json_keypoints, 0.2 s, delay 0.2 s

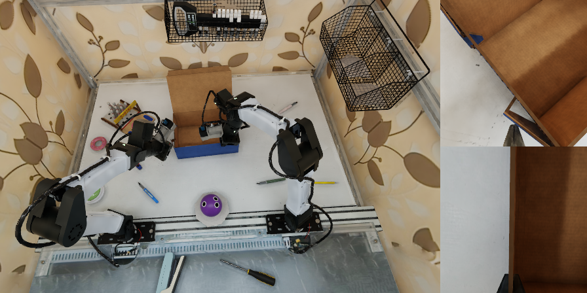R 304 -64 89, -7 27 -96, 100 7 -5, 3. L 312 154 89, 51 -37 -77, -59 -80 -1, 0. Camera -141 -33 889, 48 -2 -88, -6 -100 -1
{"right": {"points": [312.4, -96.6, 203.8, 292.6, -64.7, 89.3, 315.5, -63.0, 88.1]}, "left": {"points": [250.2, 197.9, 182.1, 305.9, 145.5, 89.0, 317.8, 161.6, 89.2]}}

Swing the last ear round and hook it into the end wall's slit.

{"right": {"points": [312.4, -96.5, 203.9, 294.0, -64.5, 89.3, 313.9, -63.0, 88.2]}, "left": {"points": [251.0, 197.0, 183.3, 307.1, 143.5, 91.2, 319.0, 159.5, 91.3]}}
